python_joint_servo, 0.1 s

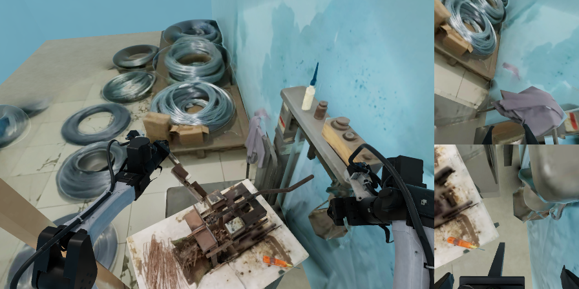R joints -23 65 91 -91 -11 -21, 199 -359 298, 46 1 -89, 0 -100 -1, 92. L joints -15 100 78 3 -2 -51, 527 175 264, 93 -21 -31, 9 -68 73, 21. Camera -87 -15 865, 71 -1 -71, -5 -100 -3
right.servo_j([-0.405, 1.136, 1.595, -1.594, -0.190, -0.358])
right.gripper.move(0.092)
left.servo_j([-0.264, 1.740, 1.359, 0.061, -0.032, -0.884])
left.gripper.move(0.021)

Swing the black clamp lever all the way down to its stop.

left.servo_j([-0.319, 1.636, 1.324, 0.112, -0.119, -0.689])
left.gripper.move(0.000)
